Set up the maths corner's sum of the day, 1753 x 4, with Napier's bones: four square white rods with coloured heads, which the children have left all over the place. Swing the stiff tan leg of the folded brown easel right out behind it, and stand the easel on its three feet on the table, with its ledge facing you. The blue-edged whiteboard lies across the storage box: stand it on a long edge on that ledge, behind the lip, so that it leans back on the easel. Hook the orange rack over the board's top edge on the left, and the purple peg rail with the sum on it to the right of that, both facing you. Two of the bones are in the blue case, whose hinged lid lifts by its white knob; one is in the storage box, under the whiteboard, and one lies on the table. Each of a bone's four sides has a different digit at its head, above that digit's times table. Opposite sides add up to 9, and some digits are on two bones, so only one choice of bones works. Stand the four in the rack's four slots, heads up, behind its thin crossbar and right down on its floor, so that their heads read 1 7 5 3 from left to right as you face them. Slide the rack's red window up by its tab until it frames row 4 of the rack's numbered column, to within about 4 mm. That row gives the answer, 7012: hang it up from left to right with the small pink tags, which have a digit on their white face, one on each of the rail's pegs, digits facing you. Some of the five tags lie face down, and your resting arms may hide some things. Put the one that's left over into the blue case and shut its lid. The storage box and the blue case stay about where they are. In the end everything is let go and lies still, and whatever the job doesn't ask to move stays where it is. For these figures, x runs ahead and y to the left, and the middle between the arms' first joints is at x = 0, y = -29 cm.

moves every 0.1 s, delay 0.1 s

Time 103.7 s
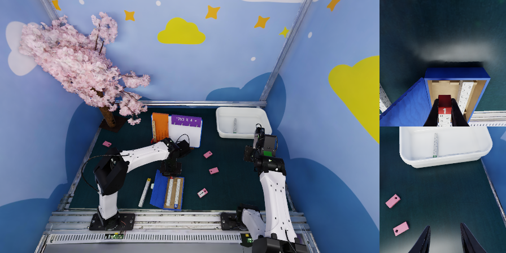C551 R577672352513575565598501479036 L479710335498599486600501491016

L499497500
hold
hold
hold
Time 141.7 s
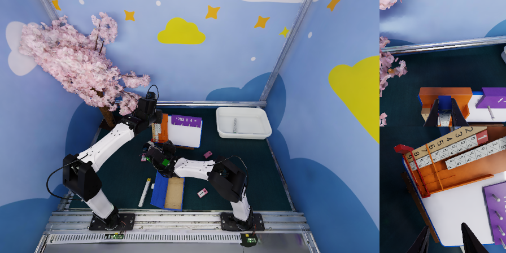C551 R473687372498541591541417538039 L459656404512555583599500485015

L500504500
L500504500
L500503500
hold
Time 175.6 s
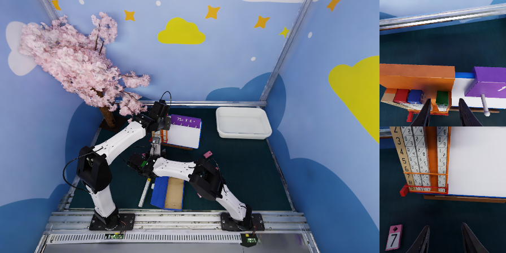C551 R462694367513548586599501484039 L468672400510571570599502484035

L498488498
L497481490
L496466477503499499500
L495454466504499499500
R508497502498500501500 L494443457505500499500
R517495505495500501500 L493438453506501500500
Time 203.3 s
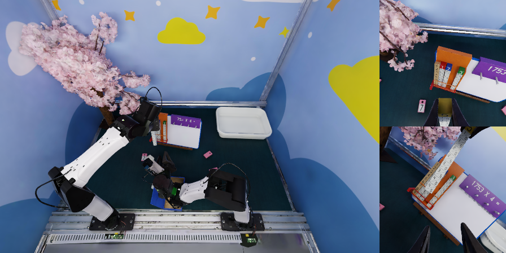C551 R469679354484505599578440516037 L456649382493564576600501508016

R494517548491489472500 L520499535514503520490
R492512543491490477500 L517502535512505516490
R493514531491491481500 L509508534506509507490
R495518524491492483500 L504515533501513500490
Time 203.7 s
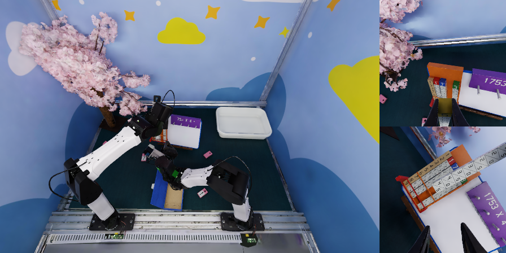C551 R470682370480517596559424526037 L463649390489554584599516503016

R498518519492493485500 L500516530498516494490
R500514518494494488500 L502514526497519489490
R500510512496496492500 L508509520498519487490
R499506506497497495500 L511501516500518487490
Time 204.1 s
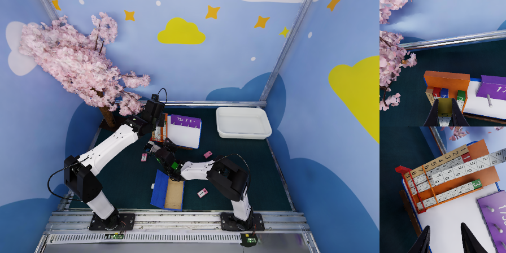C551 R470686377479527594547418534037 L460656398500557582599512492016

R498504502498498498500 L513494510502514490490
R498501501 L512491505503510493490
R498500502 L510491503503506496490
R498499502 L507491502503504497490
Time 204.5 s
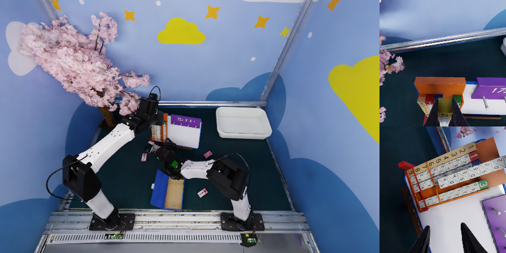C551 R470688377478530593543418537037 L461657401513558580598503481016

R499499502 L504492502503502498490
L503492502503502498490
L502492502503501498490
L501495502
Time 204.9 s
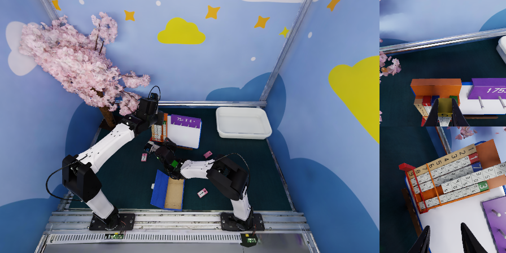C551 R469687378477530593543418537037 L463656401516557580598502479016

L500498501
hold
L499502500
hold
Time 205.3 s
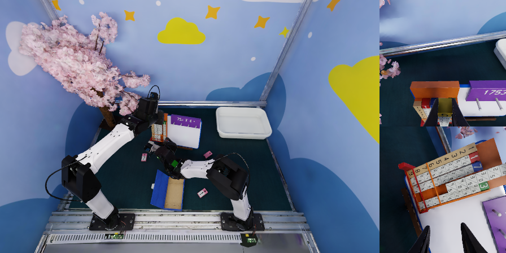C551 R469688378477530593543418537037 L463655401517555581598501479016

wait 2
L499502505
L500504509
L500504509
L503504507
L504505506
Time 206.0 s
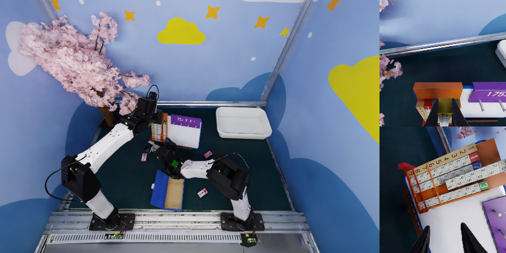C551 R469688378477530593543418537037 L462655402517555582598501479016

L505505506
L505505506
L504505506
L504504505
L503502503
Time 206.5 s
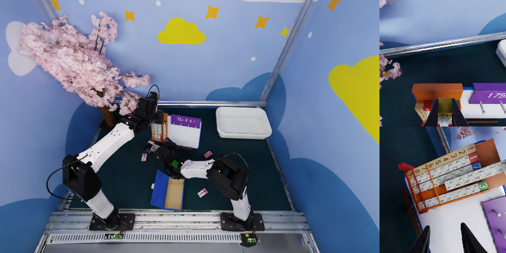C551 R469687378477530593543418537037 L462656403517556581598501479016

L502499501
L501498501
hold
hold
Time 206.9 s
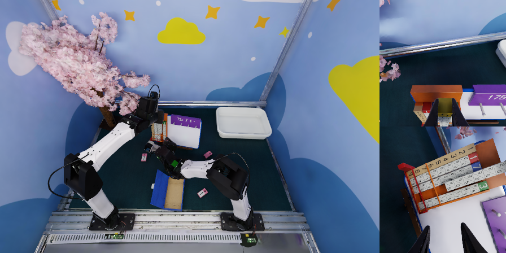C551 R469687378477530593543418537037 L463656404517555581598501479016

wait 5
L502504505
L504506510
L503506509
L502502506
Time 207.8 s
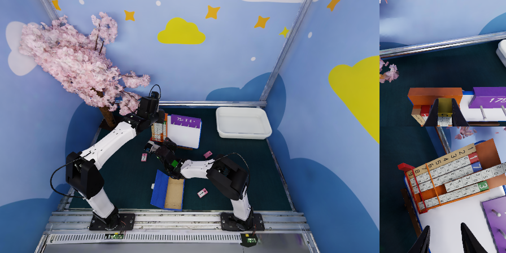C551 R469687378477530593543418537037 L464658405517556581598501479016

L499498502
L499495501
L499497501
L498497501
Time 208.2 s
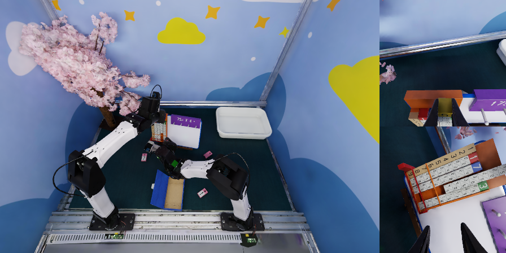C551 R469687378477530593543418537037 L464658406517556581598501479016

L499497500
L499497500
L499498500
L499498500
L499498500
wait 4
L500501501
L500503503
L500505505500501499490
L500507506
L501508505
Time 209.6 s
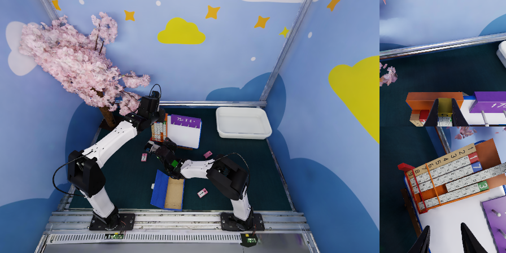C551 R469687378477530593544418537037 L464657407517555582598500479016

L502509503
L502510502
L502510502
L502510502
L502510502
L502510502
L502509502
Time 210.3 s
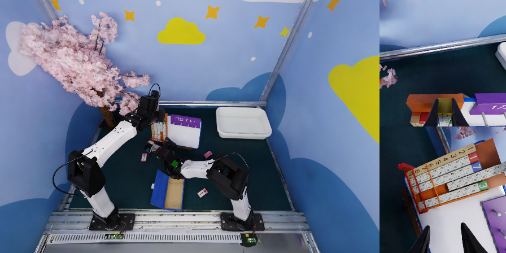C551 R469687378477530593544418537037 L464657408518555582598500478016

L501507502
L501505501
L501504501
L501503500
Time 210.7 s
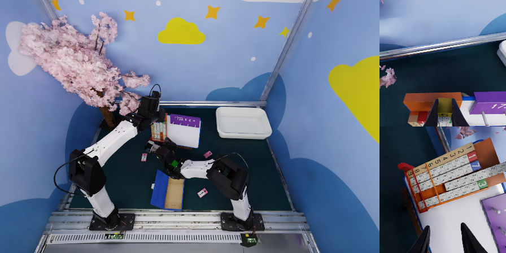C551 R469687378477530593544418537037 L464659408518555581598501478016

L501503500
L501503500
L501502500
hold
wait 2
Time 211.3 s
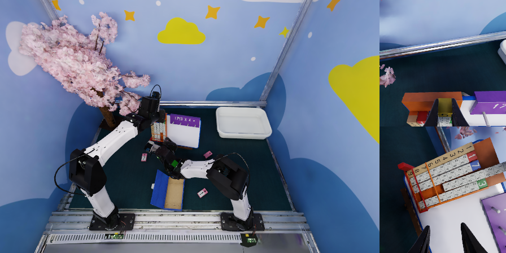C551 R469687378477530593544418537037 L464660408518556581598501478016

hold
L499504499
L498510499
L497515498499499499490
L497512497499500499490
L497511496499500499490
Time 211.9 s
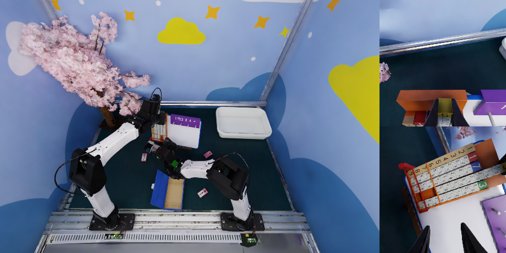C551 R469687378477530593544418537037 L464665408518557580598500478016

L497513494498500499490
L498512493
L499511492
L499507492
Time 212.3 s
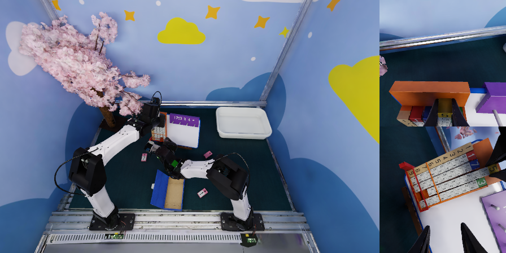C551 R469687378477530593544418537037 L463670408517557580598500480016

L500503493
L500500493
L500499493
L499499494
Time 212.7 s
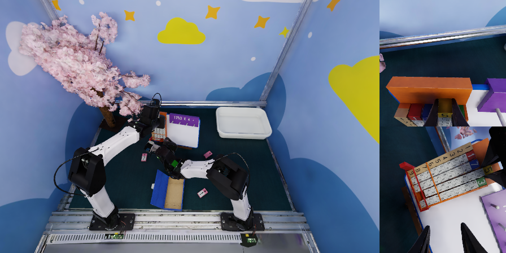C551 R469687378477530593544418537037 L462671407517557581598499480016

L499499494
L499499494497501501490
L500499494
L499498494
L499497495
L498498496
L498498497
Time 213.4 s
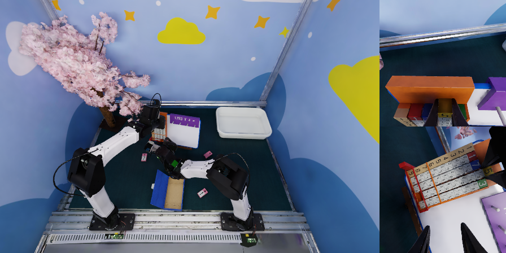C551 R469687378477530593544418537037 L463671406518558580598498479016

L497499499
L497499499
L498500500
hold
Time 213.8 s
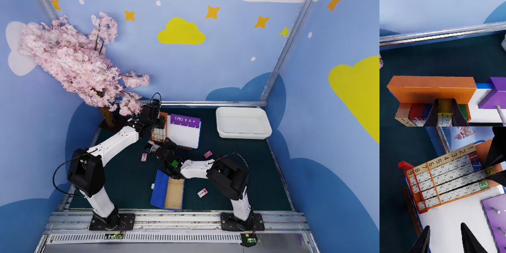C551 R469687378477530593544418537037 L463671406519559579598498478016

L498500500
L498500500
L498500501
L498500501
L498500501
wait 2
L499500500501500500521
L499500500501500500520
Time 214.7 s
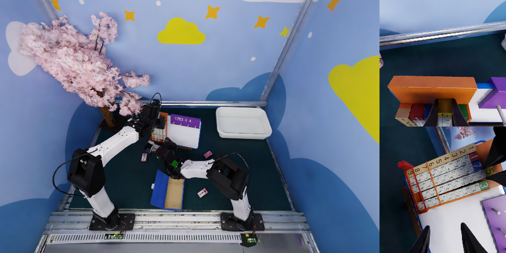C551 R469687378477530593544418537037 L463671406518559579598499478017

L500500500501500500517
hold
hold
hold
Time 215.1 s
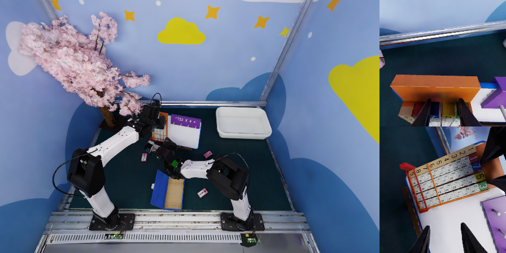C551 R469687378477530593544418537037 L462671405517559579598499479035

L500494493
L498488486
L496484480
L495481478
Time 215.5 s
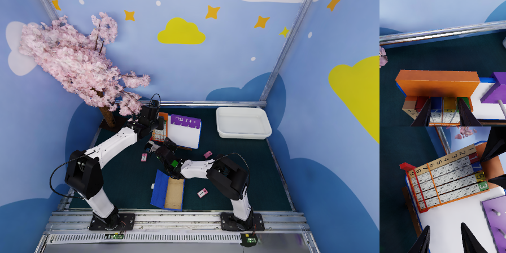C551 R469687378477530593544418537037 L461670403517559579598499479035

R507497500499501500500 L486493484501495503500
R513494499497502501500 L476507490500491506500
R525489495493503503500 L465520496500487509500
R533479491490504506500 L459524498501484510500
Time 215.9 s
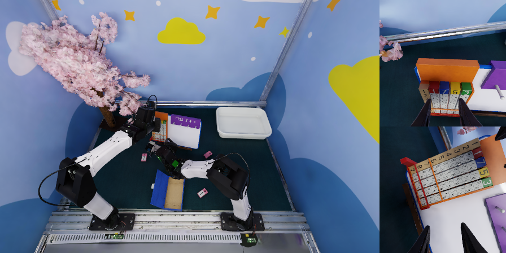C551 R472689378479532592543418538037 L456668397512559580599503483035

R549474485485506510500 L456518499503483510500
R559478480480508513500 L455508500506483509500
R572492480475510514500 L458501500508485507500
R577503481472512515500 L459501498508486506500
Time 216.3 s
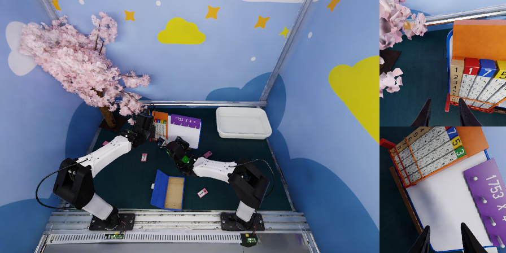C551 R488681375483541589555428543037 L443678395493562578599515498035

R579511483472514516500 L461502496508487505496
R577513483472516517500 L462503494507488505500
R575509482475517519500 L467504490506491503495
R573505481478519520500 L470505488506494500500
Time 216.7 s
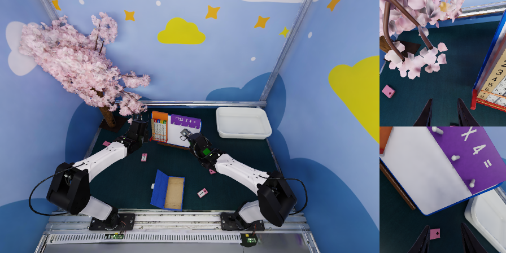C551 R516680374492559581574450544037 L431683391479558578597521511031

R572501478482520521500 L485506489505501496500
R570499476484521521500 L499507491503507493500
R568497472487522520500 L517506496502514490500
R566494470490523520500 L527507497500518488500
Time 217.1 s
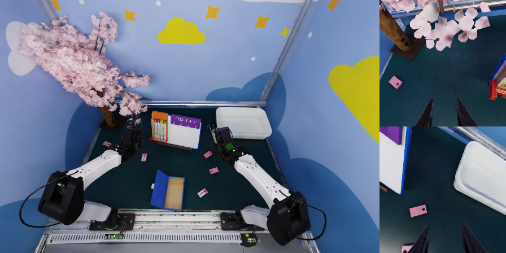C551 R544678371501568573593472526037 L424687385479558578597519512029

R562492464493524519500 L531507499499519489500
R560490461495524518500 L531506499499518490500
R548492460496521516500 L528504500499516492500
R537494462497518514500 L525503500499515493500
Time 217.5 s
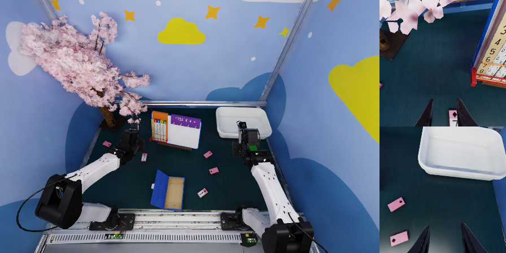C551 R569674362512571569599489494037 L431691382496562578599510497029

R519496471497511511500 L524502500500514493500
R508497478498507509500 L523503499500513494500
R498497487499502506500 L523504500499512494500
R495495493500499504500 L523504501499512494500
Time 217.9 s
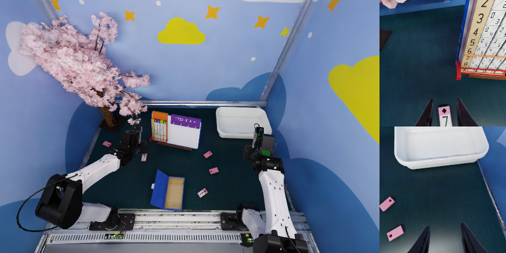C551 R579673353517574565597497478037 L436693381508565576599505486029

R494494496501498503500 L518502503500509495500
R495494498501498502500 L513501503500507497500
R495493498501498502500 L509502504500505498500
R495493498501498502500 L507502504501504499500
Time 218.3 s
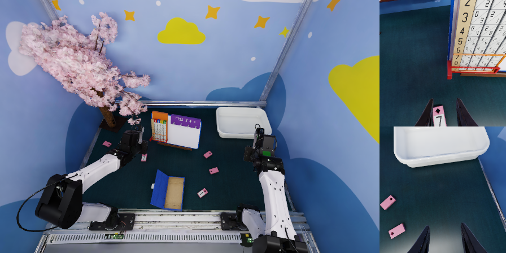C551 R578674352516575564597499477037 L439693380514565575598502480029

R496493499 L507502504501503499500
R498492500 L506502504
R499494501 L505502503
R500497501 L504501502
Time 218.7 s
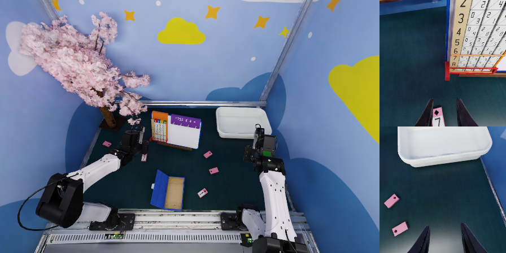C551 R577672352514575565598501478037 L440694381516564575598502478029

L502500501
hold
hold
hold
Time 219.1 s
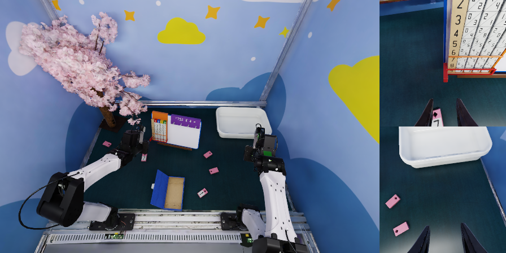C551 R577672352513575565598501479037 L440694381517564575597501477029

hold
L502507507
L504513514
L506517520500500501500
L507512524
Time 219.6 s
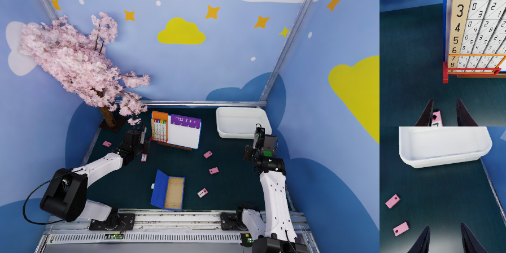C551 R577672352513575565598501479037 L441699383516566573597501477029

L507501525505500500500
L507494525506500499500
L506492523506500499500
L505493520505500499500
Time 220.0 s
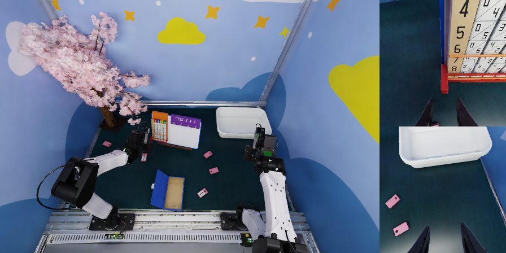C551 R577672352513575565598501479037 L442705387516567572597502476029

L503493515504500499500
L502491511504500499500
L501489509504500499500
L500489509504499499500
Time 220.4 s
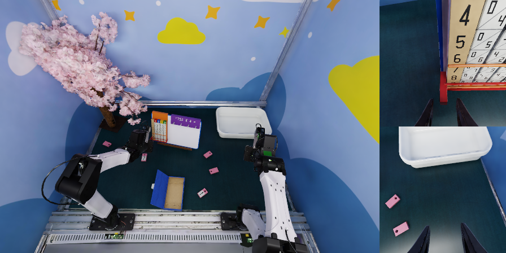C551 R577672352513575565598501479037 L443705390517566573597502476029

L500491508
L500492507
L500493506
L500495504
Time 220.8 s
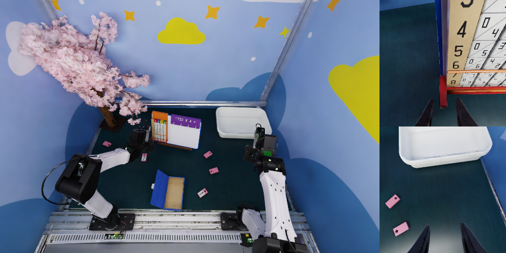C551 R577672352513575565598501479037 L444704391517564575597502476029

L500498502
hold
hold
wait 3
L500500500499500500471
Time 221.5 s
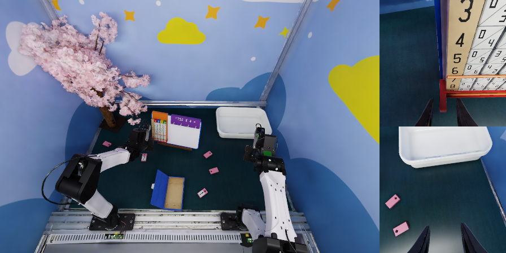C551 R577672352513575565598501479037 L444703392517563575597502476029

L500500500499500500471
L500500499499500500489
L500501499499500500492
L500501499499500500492
